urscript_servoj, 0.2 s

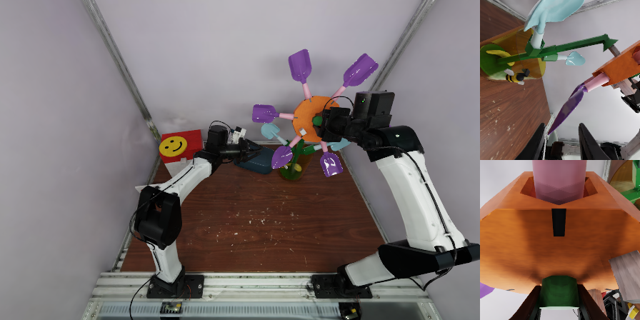R joints 11 92 116 -49 -5 100, 437 -206 428, 86 25 -45, -48 10 -87, 32. L joints -21 109 89 0 55 -61, 434 -10 282, 20 -96 -19, -16 -22 96, 36. Camera -49 63 800, 64 1 -77, 0 -100 -1
servoj([0.1883, 1.5972, 2.0171, -0.8602, -0.0827, 1.7531]) # right
rq_move(167) # right
servoj([-0.3609, 1.8973, 1.5555, 0.0006, 0.9640, -1.0695]) # left
rq_move(156) # left

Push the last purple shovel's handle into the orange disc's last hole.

servoj([0.1895, 1.6230, 2.0168, -0.8397, -0.0705, 1.7585]) # right
rq_move(255) # right
rq_move(154) # left
